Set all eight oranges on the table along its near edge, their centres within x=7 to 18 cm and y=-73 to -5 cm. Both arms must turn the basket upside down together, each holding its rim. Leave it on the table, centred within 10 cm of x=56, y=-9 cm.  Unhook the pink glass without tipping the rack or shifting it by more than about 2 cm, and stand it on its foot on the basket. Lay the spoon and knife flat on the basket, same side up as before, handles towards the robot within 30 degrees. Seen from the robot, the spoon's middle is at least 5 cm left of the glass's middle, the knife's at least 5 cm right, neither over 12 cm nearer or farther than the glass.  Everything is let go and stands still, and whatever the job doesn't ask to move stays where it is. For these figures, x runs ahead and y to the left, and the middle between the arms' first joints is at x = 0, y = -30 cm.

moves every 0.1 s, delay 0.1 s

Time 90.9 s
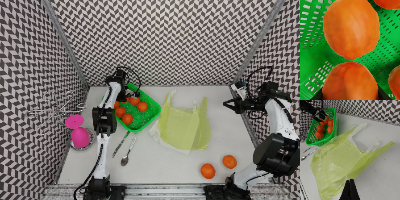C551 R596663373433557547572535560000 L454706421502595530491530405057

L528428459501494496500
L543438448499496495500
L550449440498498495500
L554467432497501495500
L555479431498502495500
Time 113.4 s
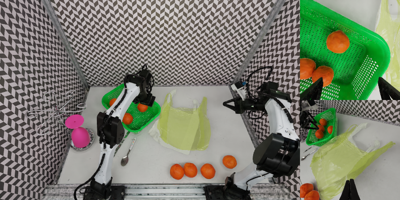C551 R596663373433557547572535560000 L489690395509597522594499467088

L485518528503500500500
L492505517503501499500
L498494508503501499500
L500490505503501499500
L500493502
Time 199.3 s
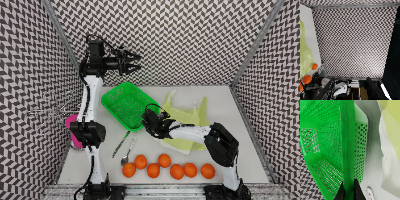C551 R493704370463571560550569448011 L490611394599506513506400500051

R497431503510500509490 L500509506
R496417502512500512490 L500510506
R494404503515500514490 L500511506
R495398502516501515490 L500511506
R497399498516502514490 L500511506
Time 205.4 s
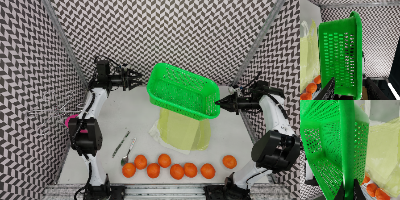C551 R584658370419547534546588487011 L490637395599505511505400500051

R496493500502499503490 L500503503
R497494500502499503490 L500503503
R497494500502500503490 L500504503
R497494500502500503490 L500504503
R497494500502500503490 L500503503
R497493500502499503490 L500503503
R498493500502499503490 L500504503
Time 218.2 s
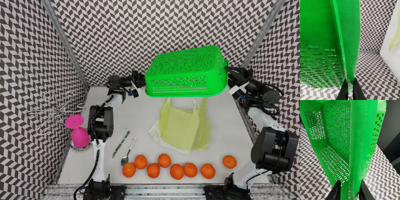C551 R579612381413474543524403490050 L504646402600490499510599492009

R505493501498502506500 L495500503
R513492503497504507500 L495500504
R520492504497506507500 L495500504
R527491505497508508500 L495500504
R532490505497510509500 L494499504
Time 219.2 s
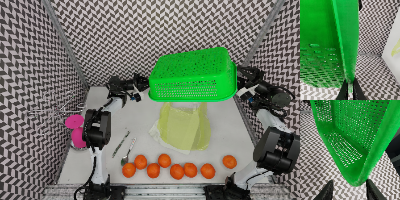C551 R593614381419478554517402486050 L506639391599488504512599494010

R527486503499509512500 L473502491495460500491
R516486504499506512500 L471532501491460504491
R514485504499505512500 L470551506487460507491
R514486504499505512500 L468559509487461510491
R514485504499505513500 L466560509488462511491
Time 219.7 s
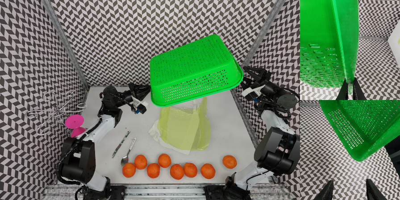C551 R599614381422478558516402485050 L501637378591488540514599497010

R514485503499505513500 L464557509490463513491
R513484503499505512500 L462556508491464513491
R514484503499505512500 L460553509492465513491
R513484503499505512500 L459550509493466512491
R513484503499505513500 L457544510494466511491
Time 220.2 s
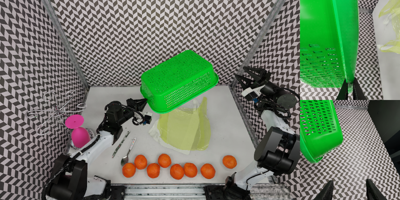C551 R599614381422479558516402486050 L494658376569509572502599485010

R513484503499505513500 L456539509495467510491
R513484503499505513500 L456533508497466509491
R514484503499505513500 L455527508499466508491
R514484503499505513500 L455522506500466507491
R513484503500505512500 L453518505502465506491
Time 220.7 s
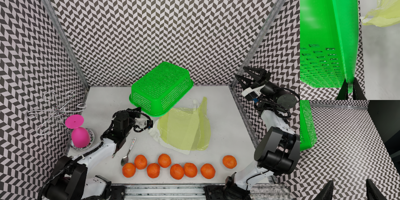C551 R599614381421479558516402486050 L485676376537527589493596473009

R513484503500505512500 L452516503502464505491
R513484503500505512500 L451516501503464504491
R513484503500505512500 L452513498505463503491
R513484503500505512500 L452511495507463503491
R513484503500505512500 L453510494508465502491
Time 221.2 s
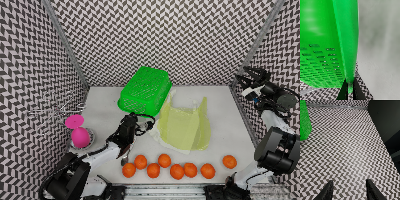C551 R599614381422478558517402487050 L474685374501532595491594468009

R512485502500505511500 L453510495510468501491
R510487502501505509500 L455517498509475498491
R507489501502504507500 L459524501509483497491
R505491501502503505500 L464528504508489496491
R504492501501503505500 L466528506508492495491
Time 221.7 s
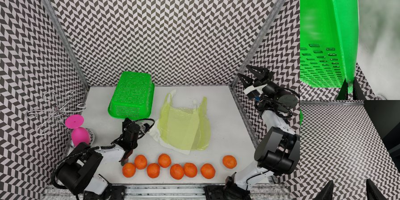C551 R601613382425474560522403487050 L464696371475529592492594468009

R504492500501502504500 L475512507509494494492
R504492500501502504500 L484496507510496494491
R504492500501502504500 L490485507511497493491
R504492500502502504500 L490486506510497494491
R503492500502502504500 L489491504507497496491
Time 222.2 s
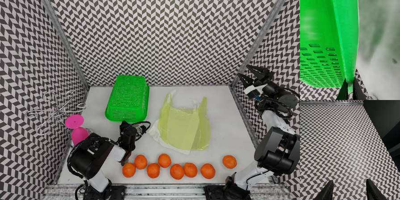C551 R601612382425474561524404488050 L460702372472527592495595470009

R503493500502502503500 L488494503505497497491
R503494500502502502500 L488496502504497497491
R502494500502502502500 L488497502504497497491
R502494500502502502500 L488497502504497497492
R502494500502502502500 L488497502504497497492
R502494500502502502500 L488497502504497498491
R502494500502502502500 L488497502504497498491
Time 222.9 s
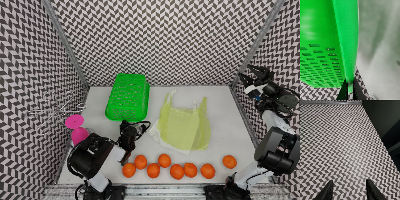C551 R602612382426473561525404487050 L460701372472526593496596472009

R502495500 L489498501503497498491
R501496499 L490499500502498498491
R500497499 L490499500502498498491
R500498499 L490499500502498498491
R500498499 L490499500502498498491
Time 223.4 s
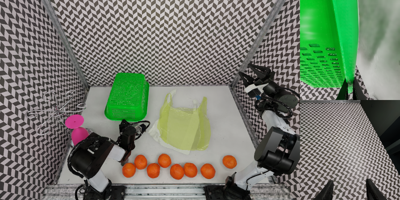C551 R602611382427471562526405486050 L459701373472525593496596473009

R499498498 L490499500502498498491
R499498498 L490499499502498499491
R499499499 L490499499502497499491
R499499498 L490498500502497499491
R499499498 L491498500502497498491
R499499498 L491498500502497498491
R499499498 L491498500503497498491
R499499498 L490504501500497499491
R499499498 L490510502498497499491
R499499498 L490516503496497499491
R499499498 L490519504495497498491
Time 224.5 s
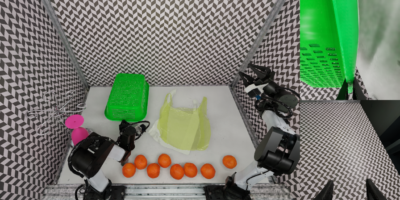C551 R602611382427471562526405486050 L459703372472527592496596471009

R499499498 L491519506495497498491
R499499499 L492517508496497497491
R499499499 L493515508496497497491
L492515507496497497491
L492513506498497497491
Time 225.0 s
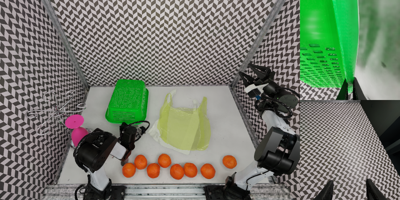C551 R602611382427471562526405485050 L458710373471534589495593463009

L492514505499498498491
L492516502
L491517501
L491514500
L491512499497498501492
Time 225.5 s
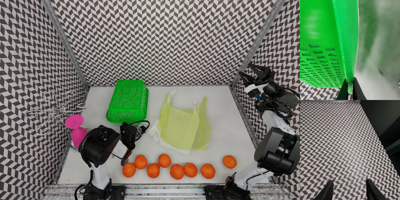C551 R602611382427471562526405485050 L458713375471534590498593464009

L491510499497498501492
L491509499497498501492
L491509499497498501492
L491509499497498501492
L491509499497498501492
L491509499497498501492
L491509498497499501492
L492508498497499501492
L495507497497499502492
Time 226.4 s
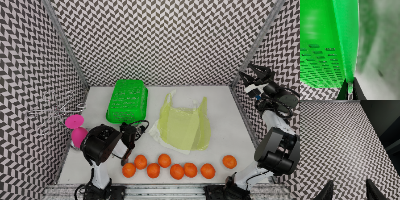C551 R602611382427471562526405485050 L457714375471534589499593464009

L496507496497500502492
L497507496497500502492
L497506496497500502492
L497506496497500502492
L497506496497500502492
L497506496497500502492
L497506496497500502492
L497506496497500502492
L497506496497500502492
L497506496497500502492
L497506496497500502530
L497506496497500502530
L498504497498500501522
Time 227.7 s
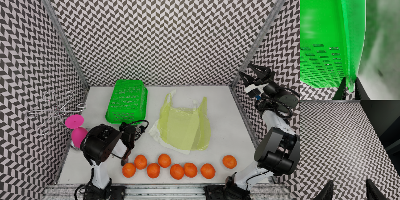C551 R602611382427471562526405485050 L456716375470536588498592462037

hold
L502496501
L502496501
L503496496
L504497490
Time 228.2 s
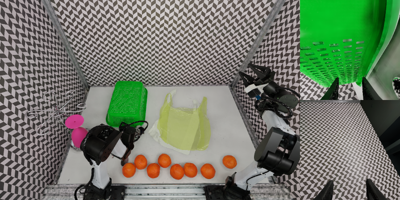C551 R602611382427471562526405485050 L455717374470537588498592460038

L505496486
L506493485503500498500
L506488486505499497500
L505486487506499497500
L504477487505498497500
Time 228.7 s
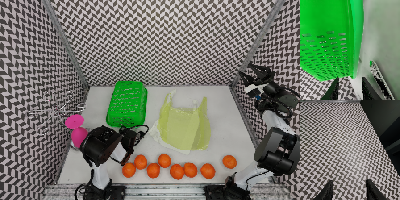C551 R602611382427471562526405485050 L456719368470539587495591458038

L503468486505498497500
L502455488505498497500
L499454487502499498500
L506463491495500490500
L516469496490501481500
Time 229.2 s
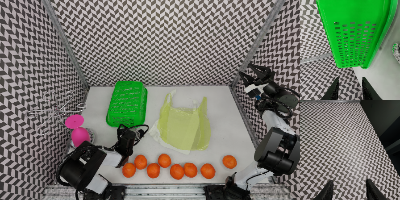C551 R602611382427471562526405485050 L456703364471534589500593465038

L526472497485501470500
L530476491480501462500
L530484482475498458500
L530489476471496456500
L532497477468491457500
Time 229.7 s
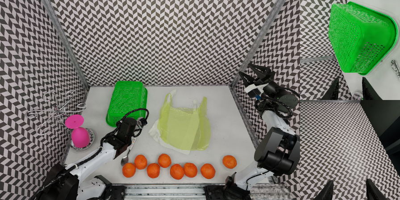C551 R602611382427471562526405485050 L466687365489553584535581453038

L534500479467488458500
L541507487466484459500
L543512493465481461500
L547516500465478463500
L550516505465476464500
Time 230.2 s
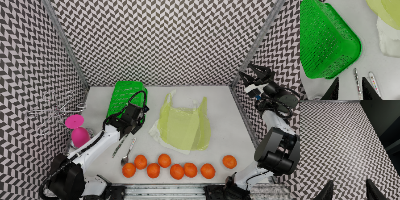C551 R602611382427471562526405485050 L479688364509581557573534441038

L552520509465473467500
L552522511464472469500
L537513505474480478500
L522502497484487485500
L510491492493493491500
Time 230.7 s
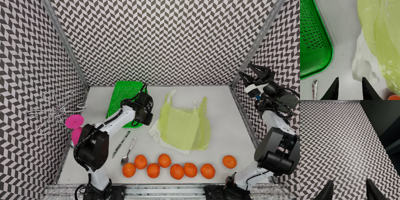C551 R602611382427471562526405485050 L496700369525593526592485464038

L508487496498497494500
L506487498500499496500
L505487499501500497500
L505487499501500497500
L505487500501500497500
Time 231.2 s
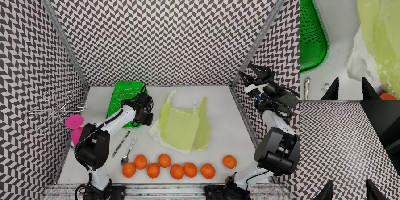C551 R602611382427471562526405485050 L496700368527593524593482467038

L505487500501500497500
L505487500501500497500
L505487500501500497500
L505487500501500497500
L505487500501501497500
L505487500501501497500
L504488500
L504489500
L503489501
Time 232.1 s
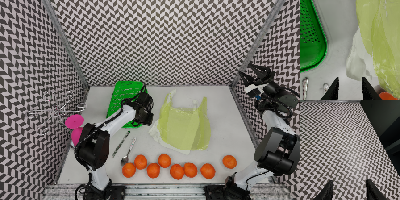C551 R602611382427471562526405485050 L497699368528593524592481467038

L503489501
L503489501
L503490501
L503490501
L503490501
L503490501
L503490501
L503490501
L502492501
L501494500
L501496499
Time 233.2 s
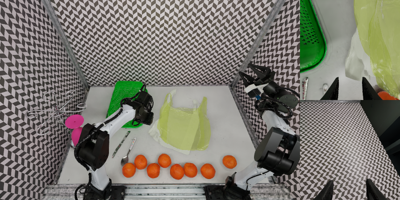C551 R602611382427471562526405485050 L497698368529593524592480467038

L501496499
L501496499
L501496499
L501496500
L501496500
L501498500
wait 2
L502508507504504500462
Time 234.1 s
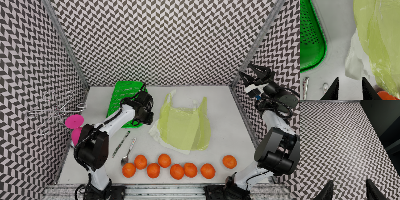C551 R602611382427471562526405485050 L497697368529592524592479467038

L504517514507509500462
L505527520510513500484
L504538521510515501500
L503546517507511502500
L504548512504508502500
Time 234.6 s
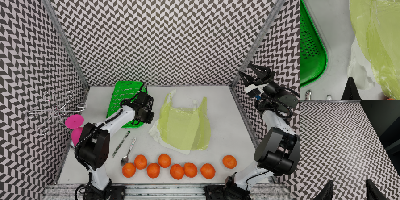C551 R602611382427471562526405485050 L499702374533589530588483455000

L504545507502505501500
L504541505502503501500
L502534503
L501532502
L501530501
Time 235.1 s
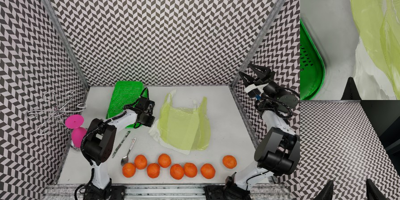C551 R602611382427471562526405485050 L500712375534589531586484452000

L500530499
L499528497
L499527497498501502500
L499527497498501502500
L499528496498501502500
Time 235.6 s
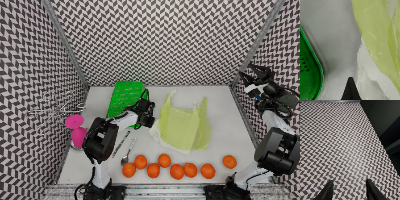C551 R602611382427471562526405485050 L500715377535588533586484452000

L498530494497501502500
L498528494497501502500
L498525495497501502500
L498522495497501502500
L498521494498501502500
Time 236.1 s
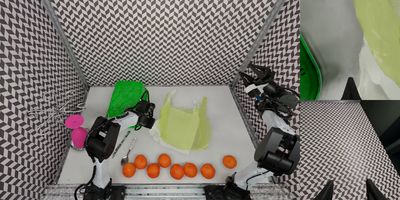C551 R602611382427471562526405485050 L500718377535588533586484452000

L498520494498501502500
L497520494497501502500
L497519494497501502500
L498519494497501502500
L498519494497501502500
L498519494497501502500
L497519494497501502500
L498519494497501502500
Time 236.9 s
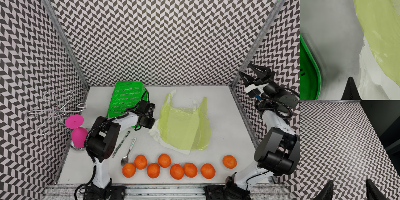C551 R602611382427471562526405485050 L500719377535588533586484452000

L498517494497501502500
L498514496
L498513496
L498513496
L498513496
L498513496
L498513496
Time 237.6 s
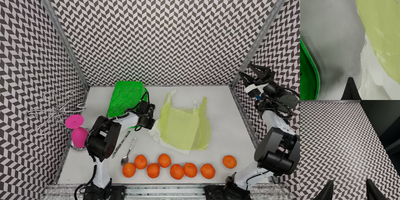C551 R602611382427471562526405485050 L500720376534588532586484452000

L498511496
L499507497
hold
hold
L501500495
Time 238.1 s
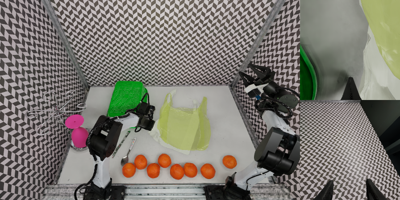C551 R602611382427471562526405485050 L500723375533589530586484451000

L502500490
L502499486
L504495486
L504495482
L504495481
